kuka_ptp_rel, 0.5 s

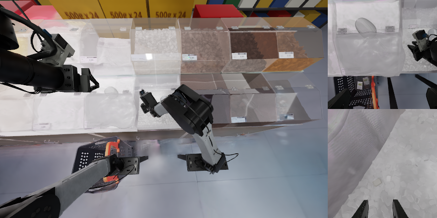R joints 43 133 68 19 2 10, 388 121 -50, 53 44 -72, 56 -83 -10, 32. L joints 12 77 98 -83 6 11, 277 270 315, 48 -1 -88, -1 -100 0, 92. Camera 52 -1 570, 43 -3 -90, -4 -100 1

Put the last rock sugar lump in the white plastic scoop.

R: PTP_REL {A1 -0.06, A2 -0.07, A3 0.55, A4 -1.03, A5 0.11, A6 -0.03}
R: GRIP(33.1)
